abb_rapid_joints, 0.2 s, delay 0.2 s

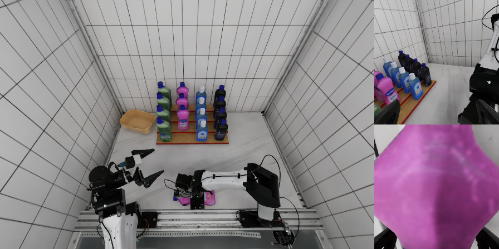R joints 72 109 68 -50 0 -18, 100 8 22, -1 0 -100, 100 1 -1, 92. L joints 18 21 34 -7 81 2, 147 179 345, 48 -88 3, -87 -48 -14, 91. Camera -120 54 889, 64 0 -76, 0 -100 -1
T_ROB_R: MoveAbsJ [72.1,108.8,68.4,-49.9,-0.1,-18.4], vmax, fine, tool0;
T_ROB_R: g_MoveTo 91.5;
T_ROB_L: MoveAbsJ [17.6,20.8,33.9,-6.7,80.5,2.1], vmax, fine, tool0;
T_ROB_L: g_MoveTo 91.0;

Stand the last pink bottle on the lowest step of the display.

T_ROB_R: MoveAbsJ [71.9,110.3,68.9,-50.4,-0.1,-18.6], vmax, fine, tool0;
T_ROB_R: g_MoveTo 47.9;
T_ROB_L: g_MoveTo 92.0;
